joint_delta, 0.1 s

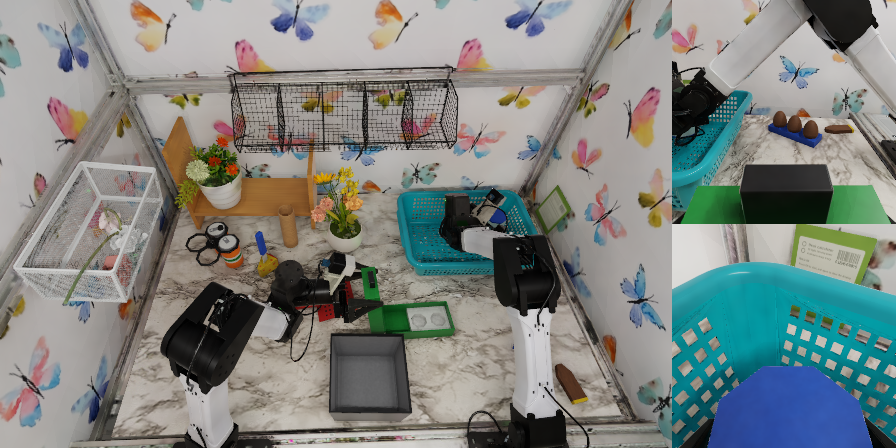R joints 8 138 94 6 60 33, 566 -399 63, 46 -82 -33, -87 -50 1, 72. L joints -30 107 41 73 59 -8, 286 -21 183, 3 -100 4, -100 -2 3, 78. Camera -132 63 886, 65 -1 -76, -2 -100 -1

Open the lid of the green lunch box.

R500500500500500500499 L513542499612513447459
